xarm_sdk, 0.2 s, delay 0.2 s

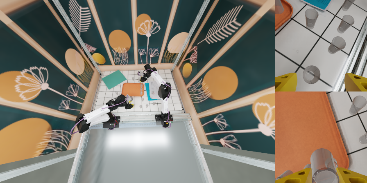R 441 -59 171, 17 56 -82, 94 -33 -4, 25. L 142 60 137, 25 -71 -66, -85 -49 20, 51. Camera -167 -11 946, 49 0 -87, -3 -100 -2
right.set_servo_cartesian([441.3, -58.6, 171.5, -177.4, -35.3, 68.9])
right.set_gripper_position(228)
left.set_servo_cartesian([141.7, 60.4, 137.1, 163.3, -46.2, -47.9])
left.set_gripper_position(468)

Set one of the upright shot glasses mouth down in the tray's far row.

right.set_servo_cartesian([447.5, -62.1, 143.5, -183.6, -26.0, 75.7])
right.set_gripper_position(97)
left.set_servo_cartesian([139.5, 65.1, 109.9, 176.1, -38.8, -56.7])
left.set_gripper_position(475)
